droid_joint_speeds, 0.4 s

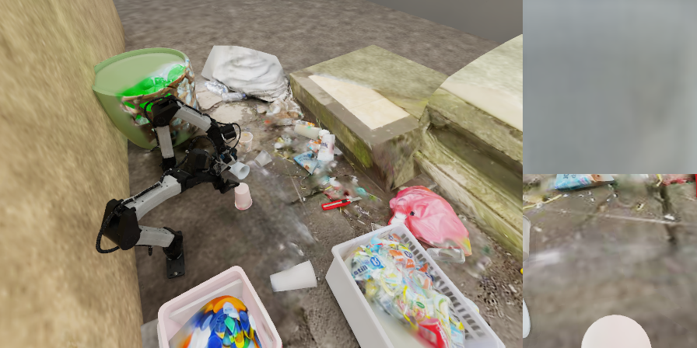R joints 43 66 49 -18 27 20, 304 -50 226, 84 17 -51, 18 -98 -3, 94. L joints 6 98 52 -36 18 65, 306 213 22, 16 -28 -95, -86 -50 1, 94. Camera 251 -718 1034, 17 62 -77, 96 -27 0

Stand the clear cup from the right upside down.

[0.00, 0.00, 0.00, 0.00, 0.00, 0.00, 0.00, 0.00, -0.01, -0.01, 0.00, 0.00, 0.00, 0.00]
